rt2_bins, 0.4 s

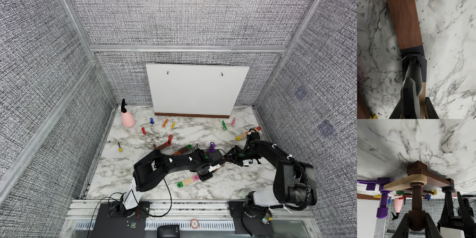R 245 -216 79, 13 69 -71, -98 18 0, 20. L 169 -85 36, 7 -17 -98, -92 -38 0, 25. Camera -124 59 886, 64 0 -77, 0 -100 0

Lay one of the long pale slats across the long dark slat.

0 128 128 128 128 128 128 223 138 130 129 129 129 78 255
